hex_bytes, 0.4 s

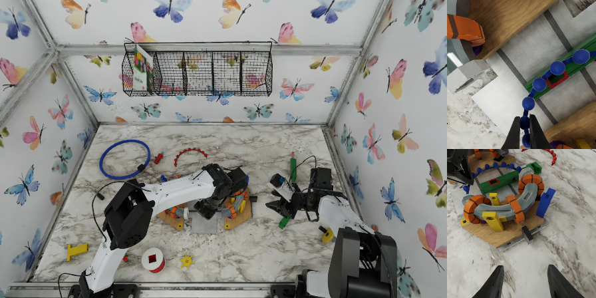R 171 776 405, -67 63 39, 50 0 86, 51. L -58 813 387, -21 96 16, 61 0 79, 12. Camera 883, 0 78 63, 100 0 0

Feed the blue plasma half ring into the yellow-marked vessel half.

80080080080080080074E7F18277FC7E27F786CFFF
